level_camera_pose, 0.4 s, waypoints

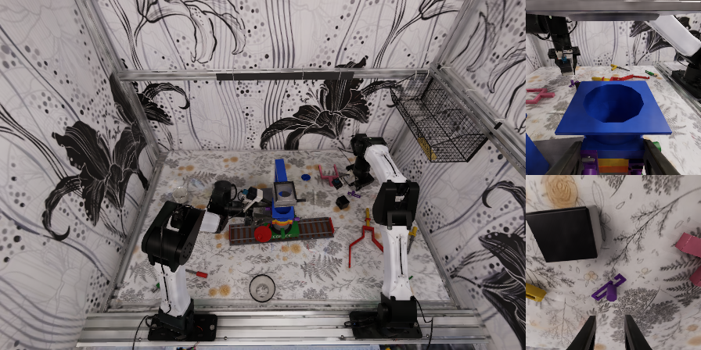R 378 833 628, 10 100 3, -33 1 94, 27. L 21 748 457, 99 13 -1, -1 0 -100, 54. Camera 897, -1 77 64, 100 1 0
R595708407510600503467501594027 L505687364599513499499500400054

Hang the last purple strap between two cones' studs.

R595709407510599503466500594029 L505690364599515499500495400014
